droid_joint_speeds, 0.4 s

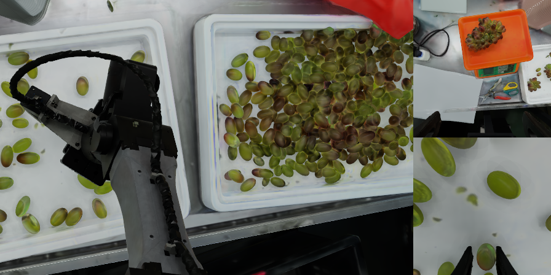R joints -13 120 68 -39 0 -68, 340 -292 26, -1 0 -100, 82 -58 -1, 29. L joints 13 78 99 -84 7 11, 275 254 385, 47 -1 -88, 0 -100 2, 93. Camera 377 -51 1054, -4 -38 -92, -4 -92 39

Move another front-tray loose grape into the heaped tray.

[-0.01, -0.01, 0.00, -0.01, -0.01, -0.01, 0.79, 0.00, 0.00, 0.00, 0.00, 0.00, 0.00, 0.00]
